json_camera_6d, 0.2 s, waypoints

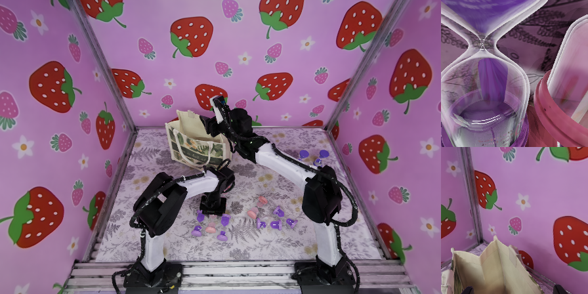R -47 -127 806, -65 -54 54, 76 -50 41, 61. L -31 290 871, -2 77 64, 99 8 -7, 36. Camera 880, 0 -64 -77
{"right": {"position": [-0.047, -0.127, 0.806], "rotation": [-0.051, -0.680, -0.731, 0.762, -0.500, 0.412], "gripper": 0.061}, "left": {"position": [-0.031, 0.290, 0.871], "rotation": [0.104, -0.636, 0.764, 0.994, 0.083, -0.067], "gripper": 0.036}}

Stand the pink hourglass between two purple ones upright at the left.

{"right": {"position": [-0.044, -0.130, 0.797], "rotation": [-0.066, -0.694, -0.717, 0.763, -0.498, 0.413], "gripper": 0.062}, "left": {"position": [-0.031, 0.277, 0.855], "rotation": [0.103, -0.641, 0.761, 0.994, 0.082, -0.066], "gripper": 0.000}}
